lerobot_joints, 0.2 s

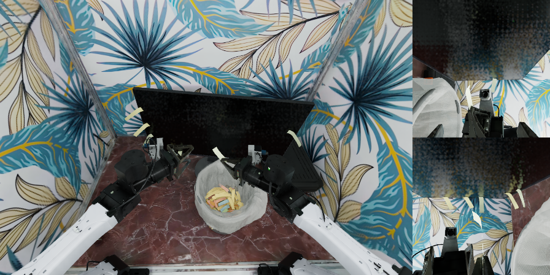R joints 30 62 53 0 -20 80, 298 -69 341, 63 76 -15, -3 -17 -98, 1. L joints -31 62 58 -1 19 -81, 295 61 379, 63 -77 -9, -5 -16 99, 69. Camera -74 21 847, 69 -4 -72, -2 -100 3
{"right_j1.pos": 30.2, "right_j2.pos": 61.5, "right_j3.pos": 53.1, "right_j4.pos": -0.2, "right_j5.pos": -19.8, "right_j6.pos": 80.5, "right_grip.pos": 1, "left_j1.pos": -31.4, "left_j2.pos": 61.7, "left_j3.pos": 58.3, "left_j4.pos": -1.0, "left_j5.pos": 19.0, "left_j6.pos": -80.8, "left_grip.pos": 73}

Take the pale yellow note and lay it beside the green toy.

{"right_j1.pos": 34.5, "right_j2.pos": 65.8, "right_j3.pos": 55.8, "right_j4.pos": 8.9, "right_j5.pos": -20.9, "right_j6.pos": 88.9, "right_grip.pos": 0, "left_j1.pos": -33.7, "left_j2.pos": 65.3, "left_j3.pos": 55.9, "left_j4.pos": 8.6, "left_j5.pos": 20.5, "left_j6.pos": -88.1, "left_grip.pos": 78}
